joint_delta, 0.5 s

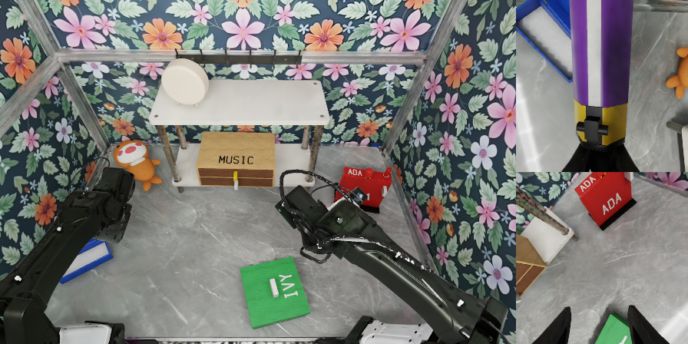R joints 44 70 72 -72 39 90, 250 -214 246, 63 -27 -73, -68 -66 -33, 54. L joints -5 75 62 -58 -21 -85, 284 342 163, 32 35 -88, 95 -17 28, 21. Camera -130 -44 883, 64 -1 -76, 0 -100 1

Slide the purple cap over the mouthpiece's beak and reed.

R500500500500500500501 L650735640357497245489
